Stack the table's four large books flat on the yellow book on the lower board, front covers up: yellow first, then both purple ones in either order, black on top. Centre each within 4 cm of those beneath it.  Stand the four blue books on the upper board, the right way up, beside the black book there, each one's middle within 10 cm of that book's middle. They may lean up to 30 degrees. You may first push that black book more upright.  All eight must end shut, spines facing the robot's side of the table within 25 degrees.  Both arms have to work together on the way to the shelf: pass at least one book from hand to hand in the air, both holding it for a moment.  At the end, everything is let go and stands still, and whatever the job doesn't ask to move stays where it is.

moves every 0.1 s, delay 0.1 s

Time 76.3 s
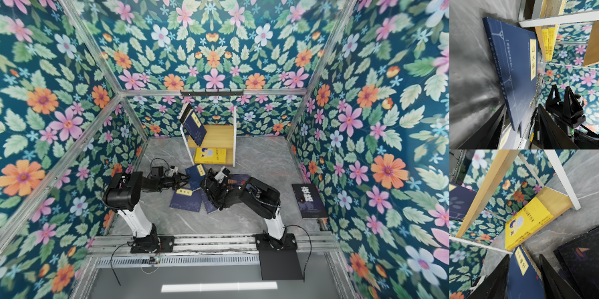C551 R485698371496526596569571484047 L445714364584541535537409517051

R512508482497487468500 L516508512499497502500
R512509481497487468500 L512504512498496496491
R512511481497487467500 L507500511497495490491
R512512480496487467500 L503497509496494485482
R513513481496487466500 L503493504496495482487
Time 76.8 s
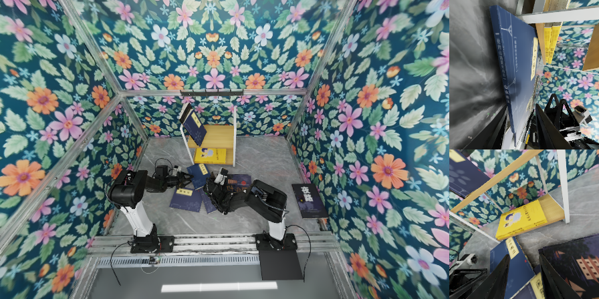C551 R489698365492528596591542495047 L451715367585538536532408522040

R514513480496487466505 L503489503496496479480
R515513480496487466505 L502485505497496479486
R512513485496490474500 L501487505500498484493
R511513486496491476500 L501488504502499490493
R511513487496491477500 L500491504503499495493
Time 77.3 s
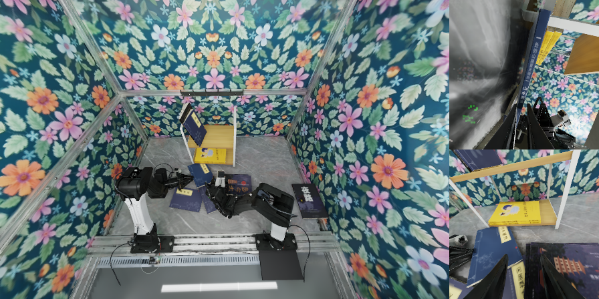C551 R493698360490532594599512506051 L452713367590522539510405530015

R511514486496491477500 L500496502503499498500
R510512488496493482500
R509512489496493483500 L499501501502499500491
R510513489496493482500 L499502501501499500491
R511513487496493481500 L499504501500499500494
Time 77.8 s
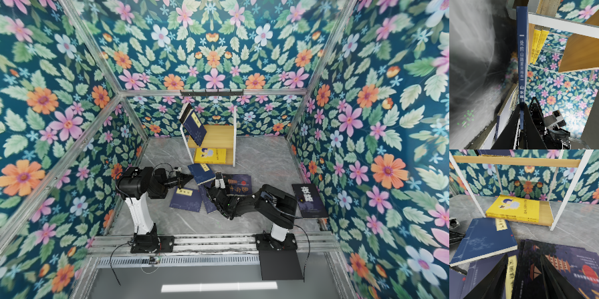C551 R495699357490534593599495513051 L452710368590518539507404528007

R511513487496493481500 L499503501500499500494
R510512489497494485500 L499502501499499500494
R509511492497496489500
R508511494497497492500
R506509495497498493500
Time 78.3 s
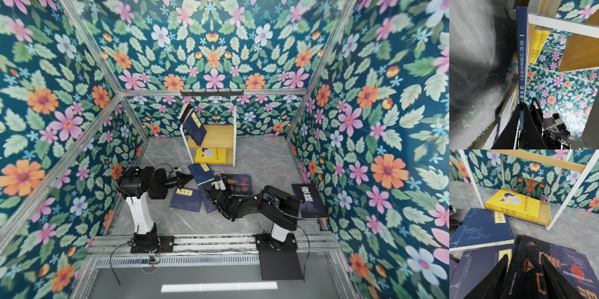C551 R496700355489536593597483518051 L452710368590517539507404527007

R506509495497498494500
R506509495497498494500
R505508496497498496500
R503506497498499497500
R501503498
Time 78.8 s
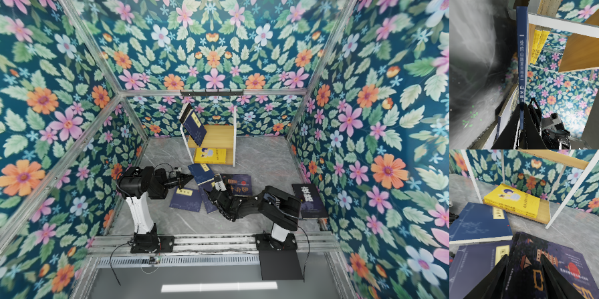C551 R498701354490538592596478519051 L452710368590517539507404527007

hold
hold
hold
hold
R503501496500497493500 L499500489
R507502492500494485500 L499499478
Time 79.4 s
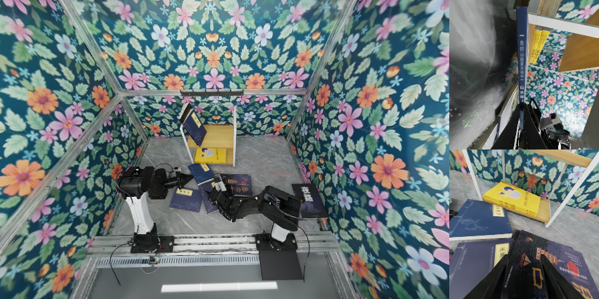C551 R498702354490539592595477520051 L452710368590517539507404527007

R510503488499492479505 L498498467
R512504487499491475505 L500496464
R513505488499491473500 L501494463
R514507488499491471500 L502492464502503500494
R515507488500491471500 L502483475503503500494
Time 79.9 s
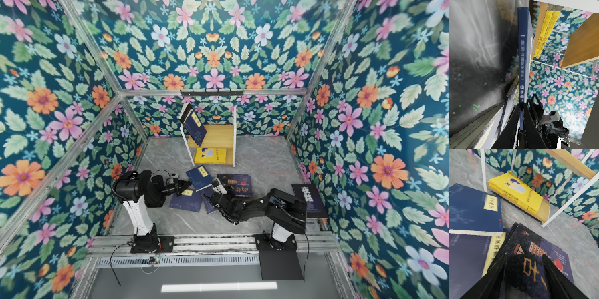C551 R501702349490542590584456530056 L451711356589520542506405531007

R516506488500491470500 L503475486504504499494
R517505489500492471500 L504462495506504500494
R517504491501493472500 L504453497507504500494
R515503493501495478500 L505459497506504500494
R516504493501495477505 L508462496510502506494
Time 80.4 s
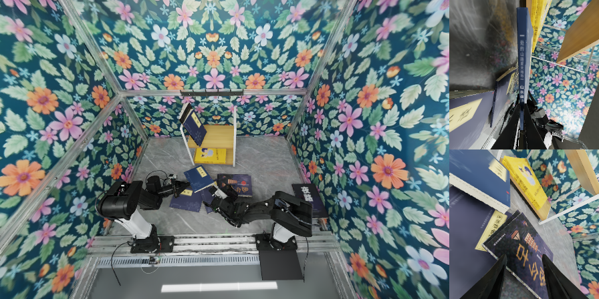C551 R505704345491546588564435541056 L450703352588520542506405531007

R517504492501494475505 L511465495512500512494
R518504491501493472500 L514462494517498517494
R519504490501493471500 L516461495521497520494
R519504490502493470500 L514467496521496521494
R520504490502493470500 L511471497520494522494
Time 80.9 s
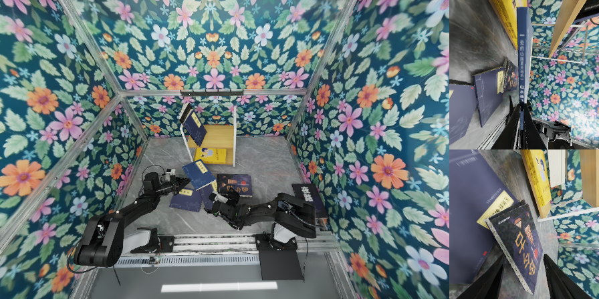C551 R509706340495549587535419547060 L454687349584526549519404518007

R521504490502493469500 L510468499521494522494
R521503491502493470500 L510463501523493523494
R517501495502495477500 L510460503524493522494
R514500498502498485500 L509459504525493522494
R510498501502500491500 L507459506526492522494
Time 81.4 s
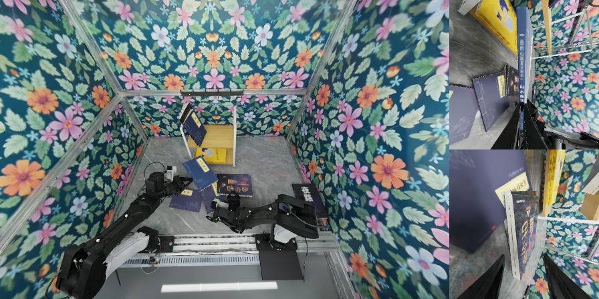C551 R514708336501550587504413550060 L459679346572538559544410504007

R507498502503501494500 L507457507527492522494
R506498502503501496500 L507454508528492521494
R505498502503502497500 L507451510528492520494
R505498501502502497500 L506450512529492519494
R503499501 L507450513529492519494
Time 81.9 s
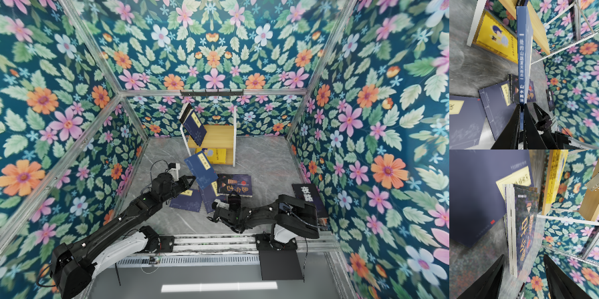C551 R515708337503549587500413549060 L464671345557543570567427490007

L507453514528491519494
L508453514528491519494
L508452515528491518494
R498500500 L508451516528492517494
R497500500 L509449517529492516494
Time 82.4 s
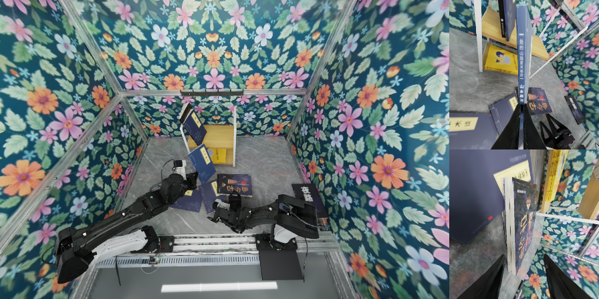C551 R517707337505548588498412548060 L467666348540540582586453481007

R497499501 L511447517529493514494
R497499501 L513446516529493514494
L513445516529493513494
L510449512524495507494
L509450510523495505494
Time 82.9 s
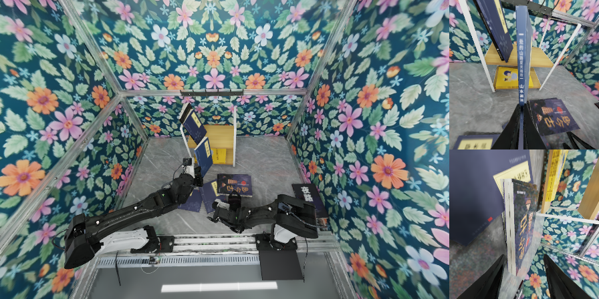C551 R516707337505548588499412548060 L470661353525529592596484479007

L509451508521496504494
L512453507520497504494
L510457504517498501494
L509458503516498500494
L510459503516498500494
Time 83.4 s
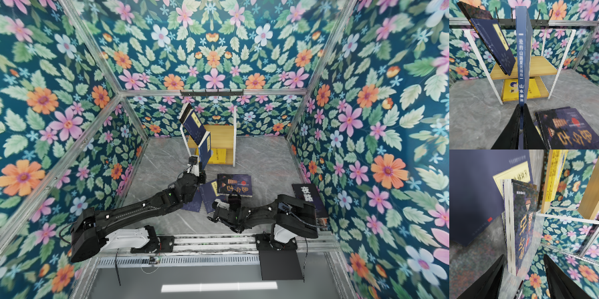C551 R516707337505548588499412548060 L472656357518519597598501482007

L511460503516498501494
L512461503516499502494
L510461502515499500494
L508462500513500497494
L507465498510501495494
